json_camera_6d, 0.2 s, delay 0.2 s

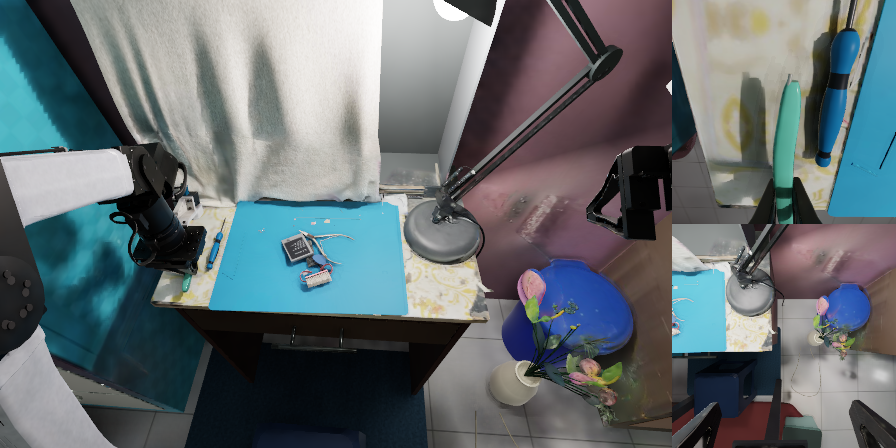R 284 -10 308, 5 15 99, 100 4 -6, 95. L -267 82 627, 2 61 79, 100 1 -4, 13. Camera 570, -3 -60 -80
{"right": {"position": [0.284, -0.010, 0.308], "rotation": [0.051, -0.987, 0.152, 0.998, 0.043, -0.056], "gripper": 0.095}, "left": {"position": [-0.267, 0.082, 0.627], "rotation": [0.029, -0.793, 0.609, 0.999, 0.008, -0.036], "gripper": 0.013}}

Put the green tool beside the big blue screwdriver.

{"right": {"position": [0.284, -0.010, 0.308], "rotation": [0.051, -0.987, 0.152, 0.998, 0.043, -0.055], "gripper": 0.095}, "left": {"position": [-0.265, 0.085, 0.635], "rotation": [0.020, -0.803, 0.596, 0.999, -0.002, -0.035], "gripper": 0.000}}
